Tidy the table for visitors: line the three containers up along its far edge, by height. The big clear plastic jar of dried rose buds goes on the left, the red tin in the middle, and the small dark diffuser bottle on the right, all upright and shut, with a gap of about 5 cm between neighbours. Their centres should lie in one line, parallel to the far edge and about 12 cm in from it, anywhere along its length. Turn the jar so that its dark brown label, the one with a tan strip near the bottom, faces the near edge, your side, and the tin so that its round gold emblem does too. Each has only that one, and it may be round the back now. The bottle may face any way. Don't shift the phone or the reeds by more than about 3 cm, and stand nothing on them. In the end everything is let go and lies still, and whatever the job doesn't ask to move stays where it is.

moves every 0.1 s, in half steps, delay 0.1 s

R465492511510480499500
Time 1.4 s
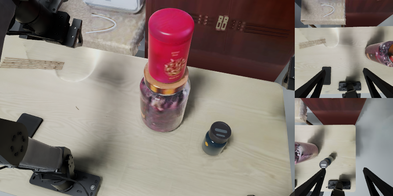C554 R590603334511589545598500478092 L447600370510589545597502475092

R431482521520462499500
R392470528530440500500
R364450532540426499500
R354444531542420503500
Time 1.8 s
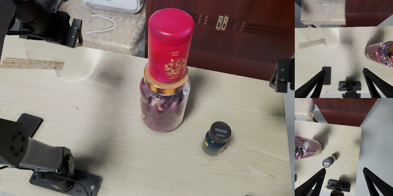C554 R581603337503587550600500494092 L447600370510589545597502475092

R352444531542418505500
R355450541539420509500
R355452547537418511500
R353442543539418515500
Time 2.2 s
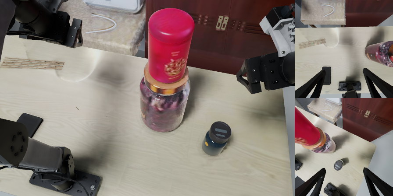C554 R556596342476576560593500538092 L447600370510589545597502475092

R351434539541418517500
R356438533538424519500
R360440527534428520500
R388456528525450514500
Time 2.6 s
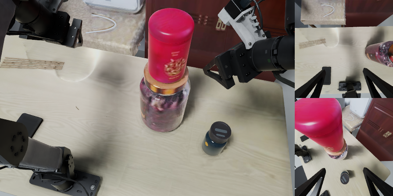C554 R535594348449567554573500568092 L447600370510589545597502475092

R410472531517468511500
R438476525515482507500
R453474522513490507500
R473472516511494507500
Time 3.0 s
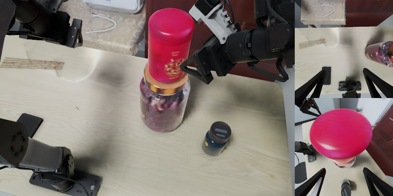C554 R525594351441565548563499578092 L447600370510589545597502475092

R483472511509498507500
R489474509508498505500
R488472507508498505500
R488472507508498505500
